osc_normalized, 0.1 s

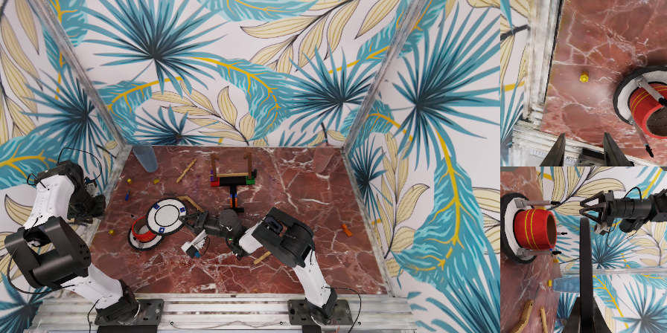R 263 159 147, 24 97 1, -2 -1 100, 9. L 262 456 149, -2 6 -100, 30 -95 -7, 36. Camera -110 -60 911, 63 -2 -78, 0 -100 2

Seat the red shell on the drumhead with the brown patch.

[-0.005, 0.085, -0.006, 0.000, 0.000, 0.000, 1.00, -0.003, -0.009, -0.001, 0.000, 0.004, -0.007, 0.21]
